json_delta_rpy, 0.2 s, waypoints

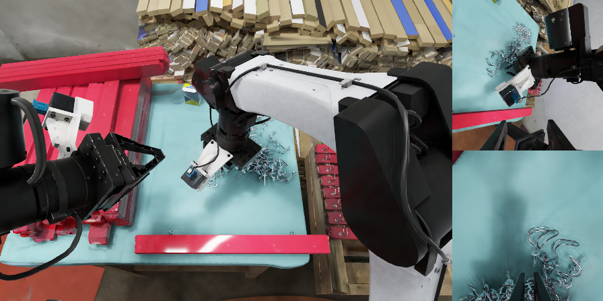R 304 9 46, -12 10 -99, 66 75 -1, 11. L 218 116 233, 53 -58 -62, 18 -64 75, 43. Camera 56 5 569, 48 1 -88, 1 -100 0

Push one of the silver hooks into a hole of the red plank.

{"right": {"position": {"x": 9.3, "y": 0.5, "z": -17.4}, "rotation": {"roll": -1.8, "pitch": -2.1, "yaw": -0.5}}, "left": {"position": {"x": 0.8, "y": 0.2, "z": 1.0}, "rotation": {"roll": -0.2, "pitch": 0.3, "yaw": -0.2}, "grip": 0.44}}
